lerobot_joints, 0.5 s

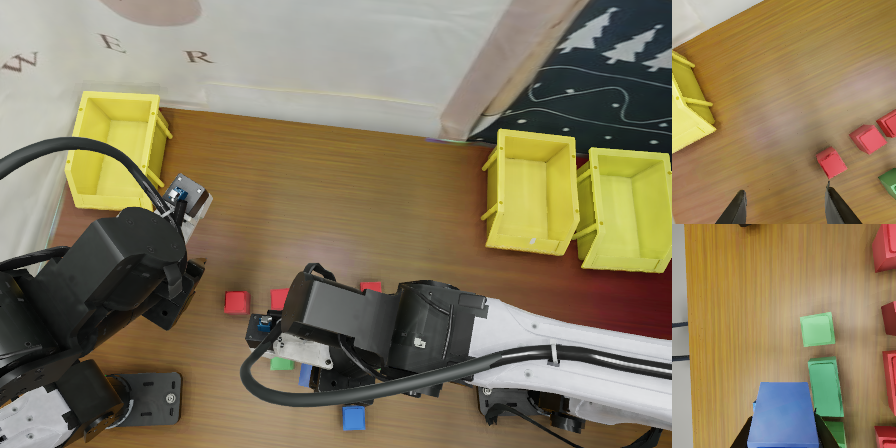R joints 74 84 58 -45 -18 0, 34 10 118, -22 40 -89, 94 -14 -30, 31. L joints -52 54 54 -64 -15 -14, 168 170 188, 47 -17 -86, -53 -84 -12, 46. Camera 49 -2 728, 27 -2 -96, -2 -100 1
{"right_j1.pos": 74.0, "right_j2.pos": 83.5, "right_j3.pos": 58.1, "right_j4.pos": -44.8, "right_j5.pos": -18.4, "right_j6.pos": -0.3, "right_grip.pos": 34, "left_j1.pos": -51.7, "left_j2.pos": 54.4, "left_j3.pos": 54.4, "left_j4.pos": -64.0, "left_j5.pos": -14.7, "left_j6.pos": -13.7, "left_grip.pos": 50}

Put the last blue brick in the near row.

{"right_j1.pos": 90.7, "right_j2.pos": 97.7, "right_j3.pos": 75.3, "right_j4.pos": -59.0, "right_j5.pos": -3.4, "right_j6.pos": 5.5, "right_grip.pos": 0, "left_j1.pos": -35.3, "left_j2.pos": 50.5, "left_j3.pos": 51.8, "left_j4.pos": -66.8, "left_j5.pos": -1.0, "left_j6.pos": -6.9, "left_grip.pos": 50}
